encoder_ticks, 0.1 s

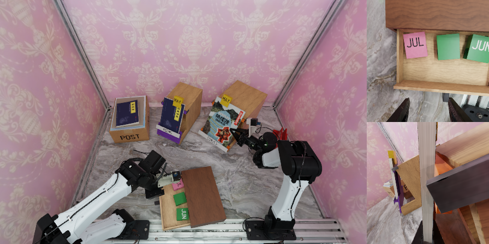R joints -3 114 40 75 -51 26, 437 -195 141, 67 74 -1, 67 -61 -42, 7. L joints -39 59 46 -62 8 37, 141 160 117, 12 -27 -95, -97 -24 -6, 51. Camera -122 61 885, 63 0 -77, 0 -100 0
2018,3345,2499,2902,1469,2342,7,1609,2723,2576,1347,2138,2469,51

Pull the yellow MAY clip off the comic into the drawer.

2020,3345,2497,2892,1471,2333,0,1620,2766,2626,1428,2158,2426,54
